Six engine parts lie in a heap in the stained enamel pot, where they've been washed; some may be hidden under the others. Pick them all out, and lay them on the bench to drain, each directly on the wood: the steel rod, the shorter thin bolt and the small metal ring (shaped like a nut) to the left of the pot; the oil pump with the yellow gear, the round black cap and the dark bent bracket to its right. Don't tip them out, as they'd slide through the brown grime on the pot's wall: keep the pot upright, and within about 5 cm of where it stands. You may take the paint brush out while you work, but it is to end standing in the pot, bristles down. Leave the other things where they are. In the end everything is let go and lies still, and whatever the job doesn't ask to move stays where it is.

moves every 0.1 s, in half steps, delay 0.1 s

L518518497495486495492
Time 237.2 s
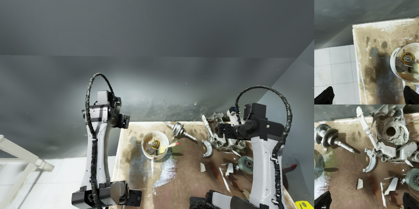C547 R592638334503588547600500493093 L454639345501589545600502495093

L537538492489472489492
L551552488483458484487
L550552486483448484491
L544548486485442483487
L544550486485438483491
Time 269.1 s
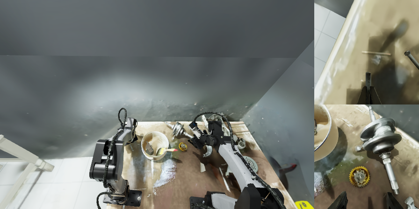C547 R556676346460578548574497567052 L457709354480594526586504551006

R428490493479510500500 L501528504505498495495
R429510493473514499500 L501520498503498495495
R427522491470516498500 L500516494501498496495
R426522494470518498506 L499516490498498494516
R426516496472518497506 L501518487498498494516
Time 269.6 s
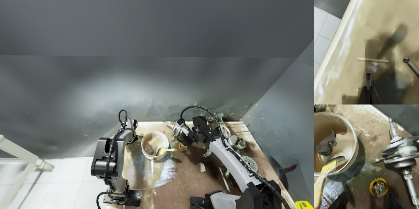C547 R538673345461583539574503567055 L457710356480593529586502551008

R429514497474518497500 L501518487498498494513
R428514495474518497500 L503494487
R426516494474518497500 L506466490
R428518495474516497500 L504446493
R426520494474516495500 L498420499
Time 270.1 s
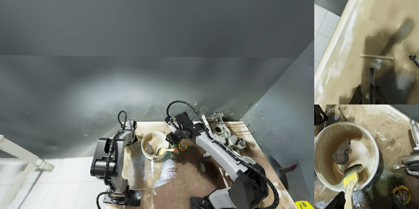C547 R520673344463588529577512562058 L457709354481594527586502552020

R425524492474516495500 L489406505
R425524492474516495500 L484408502
R431542490474514495496 L476412496
R438556492476514494500 L475416490494504500500
R446564492478512494500 L475418490494504500500
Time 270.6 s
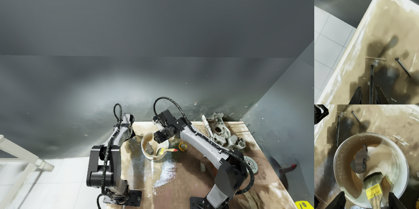C547 R505675343465591520580518557055 L453695356481594529584500554020

R461552494484510494500 L485436490496506501500
R472548497489510497494 L490444488496506501500
R482544501493508498494 L492450488496506499500
R482548503495506497500 L490448493
R482554503495504497500 L489450497
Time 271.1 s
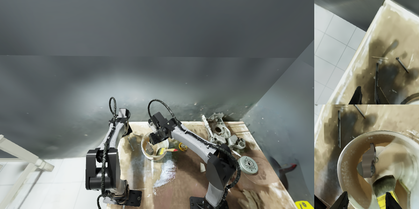C547 R499681342466593516582521553049 L449686356481594527584501554020

R485554500495502497500 L494456493
R489552499495502495500 L496460495
R491552498495502495500 L496460495
R491552496495502495500 L495460497504504501500
R493552496495502495500 L496460499504504501500
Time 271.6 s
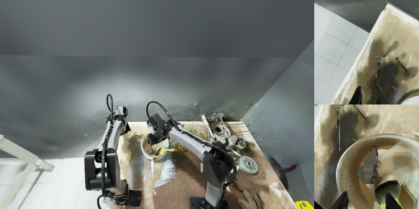C547 R497685343466593515582522552049 L448683356481595526584502554020

R495550495495502495500 L496462499504504501500
R497544497495502495500 L498464501504504501500
R499540496495502495500 L499470498504504501500
R498536494495502495500 L501474498504504499500
R500536494495502495500 L502474499504504499500
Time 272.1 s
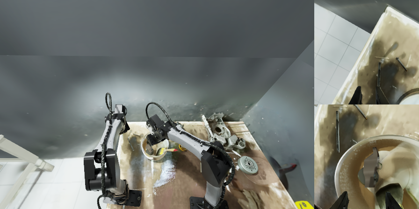C547 R496687343466593515583522552049 L447681356481595526584502554020

R500536494495502495500 L502474499504504501500
R500536494494500493500 L501474502506504500500
R502532493495500495500 L500478500504504501500
R501520498 L500486500
R502506499 L500494500
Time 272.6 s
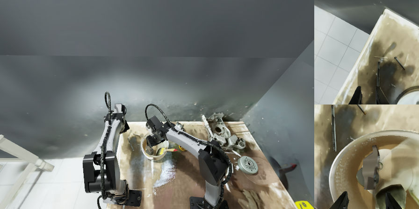C547 R496692342468594513583521551049 L447678356482594528585501552020

hold
hold
hold
hold
R494528502
R488556503
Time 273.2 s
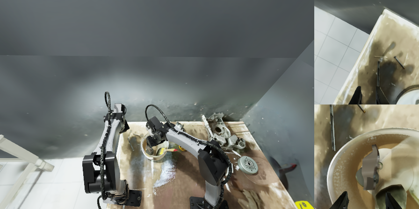C547 R496692342467594513583522551049 L447678356482594528585501552020

R486574502501500498500
R486578502
R483566505
R482550509505500503500
R484540509505500505500
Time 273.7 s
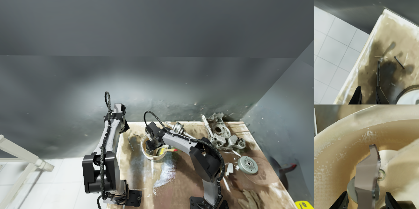C547 R494707342470594512584520551049 L447678356482594528585501552020

R490524507
R493512504
R495504504
R496502501
R499504498
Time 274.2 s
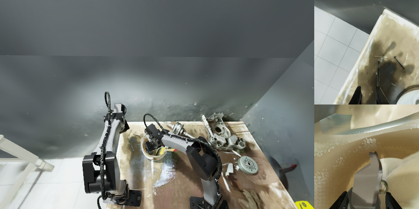C547 R493709343468594514583521551049 L447678356482594528585501552020

R501504496
R501504496498500499460
R501504496498500499460
R501502498498500499468
R502502499499500498469
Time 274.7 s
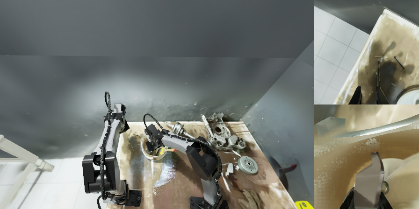C547 R493709343468594514583521551032 L447678356482594528585501552020

R502502499499500498469
R504488499
R506472498
R510448497
R512422499
R515390502
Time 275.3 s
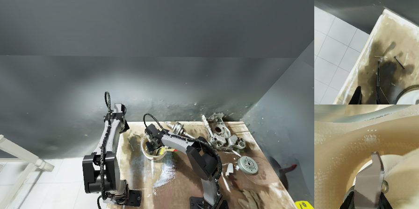C547 R495709341471595511584520551032 L447678356482594528585501552020

R514358506505500505490
R508338508508500508490
R508334508508500508490
R513380503505500505490
R516426500
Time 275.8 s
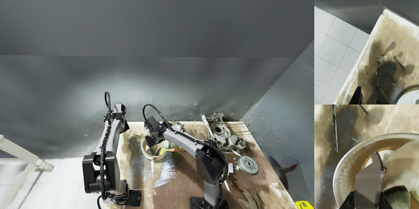C547 R494686342469594513584520551032 L447678356482594528585501552020

R518458497
R515466500
R508462506505500505490
R505460511506500507490
R503460512508500508490
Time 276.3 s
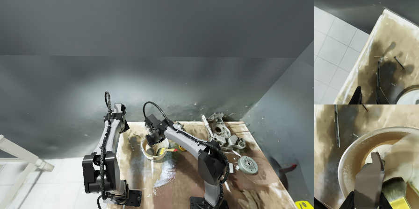C547 R496686341472595510584519550032 L447678356482594528585501552020

R499464511508498508490
R497476505506498507490
R495492504
R496504501
R496506501
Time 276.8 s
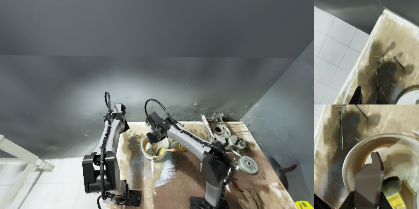C547 R496681342469594514584520551032 L447678356482594528585501552020

R496506501
R496506501
R496506501
R498506501
R500506500
R500506500
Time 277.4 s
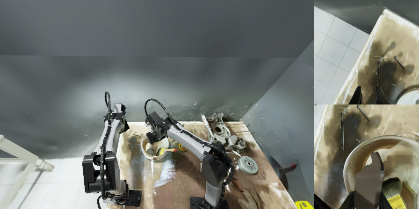C547 R496681342468594514583521551032 L447678356482594528585501552020

R500506500
R500508500
R529502500499490498490
R561496502499482498490
R587490499500474500490
R568486491502478499490
R564474482502472501490
R564476478502468501490
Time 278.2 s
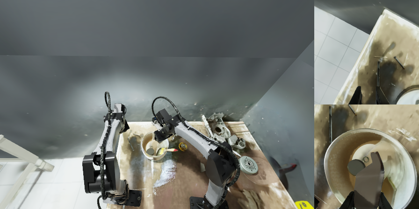C547 R508680346467593513579520558032 L447678356482594528585501552020

R582482473498464501490
R568486477498474501490
R567490471498468501490
R566496463498462501490
R571498457496460501490
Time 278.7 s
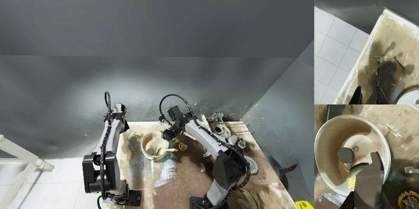C547 R521678346464593508568520571032 L447678356482594528585501552020

R584502458499458502490
R582506452499452502490
R567506450497454503490
R564510447497452505490
R565514443497450505490
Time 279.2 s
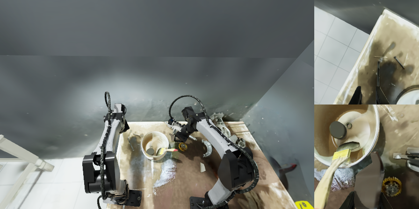C547 R540680343462593502550519585032 L447678356482594528585501552020

R561514442495456505490
R563514443495454505490
R563518441496450507490
R552516442495456505490
R547532437493456506490
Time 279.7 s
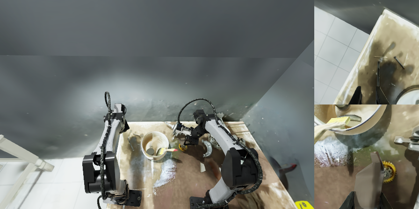C547 R553684340462592496531517594032 L447678356482594528585501552020

R543544436491456507490
R543550436491460507490
R538560442491462505490
R530572444491462505490
R528584444491464505490
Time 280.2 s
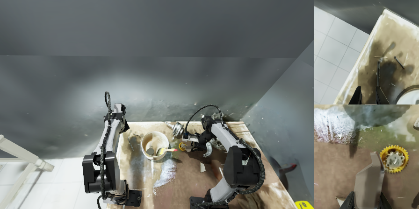C547 R562695332462591487508517598032 L447678356482594528585501552020

R521562455492474502490
R516558462494478502490
R512560468494480502490
R507566465490486501490
R503564466488490501490
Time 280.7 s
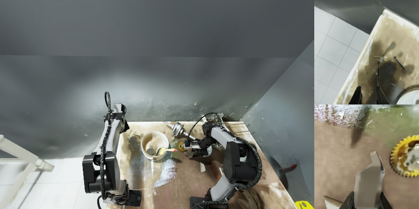C547 R566706329463591484497516599032 L447678356482594528585501552020

R499540473490494501490
R499520475490496501490
R498510471490498501516
R497506468485498500516
R498506463485500500515
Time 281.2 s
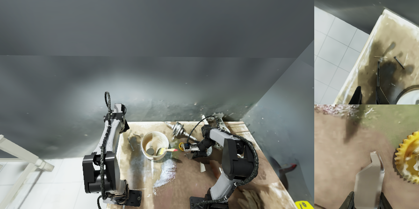C547 R566710330463592485495514599046 L447678356482594528585501552020

R498506463484500500500
R497506466485500500500
R499502473487500499500
R502468483490500501500
R504436491492500500500
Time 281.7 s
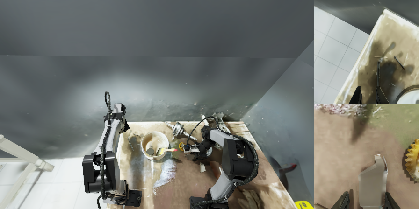C547 R566710326463591480495519598047 L447678356482594528585501552020

R480410518500490500500
R456394543509482502500
R430392555513472503500
R411396554511468503500
R410420542505472505500
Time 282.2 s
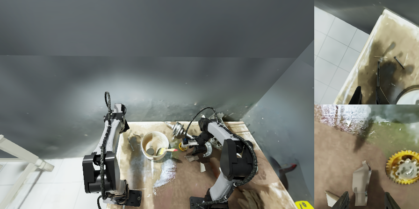C547 R558693335466592480482514597047 L447678356482594528585501552020

R415442530501474504500
R420458518499478504500
R416466517501478504505
R410470519505476505505
R407474517506476507500
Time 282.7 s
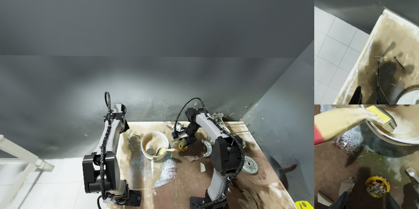C547 R540685341470592476462512592051 L447678356482594528585501552020

R405480516506476507500
R403480517508476506500
R402482515508476506500
R402486506508476506515
R402490500508476506515
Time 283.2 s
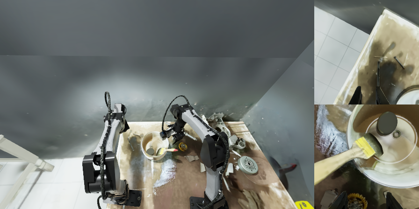C547 R524683344473593475447508584058 L447678356482594528585501552020

R406492497508476506508
R404494491508476506507
R408498488508478506507
R415500486508480506500
R433498490507486504500
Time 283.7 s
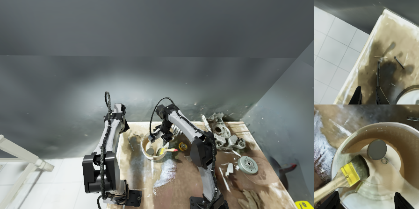C547 R507684341476593473433504574072 L447678356482594528585501552020

R450508493507490504496
R462516498505494505500
R467522501505496505500
R469526500505498505500
R469526500505498505500
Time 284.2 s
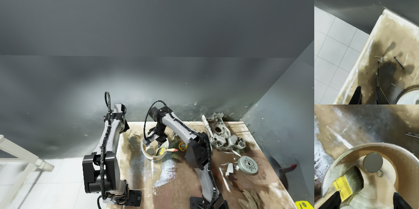C547 R502687338477593473429503571069 L447678356482594528585501552020

R469522502505498505500
R468516505507498504500
R470518504507498504500
R471520502505500503500
R476518503
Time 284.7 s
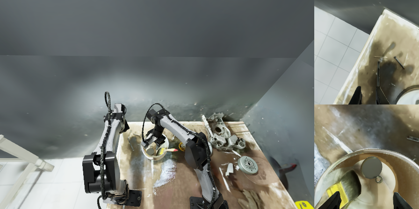C547 R499690337478594473427502569069 L447678356482594528585501552020

R479512506505502503500
R481508507505502503500
R483506507505502503500
R483506507
R483504505
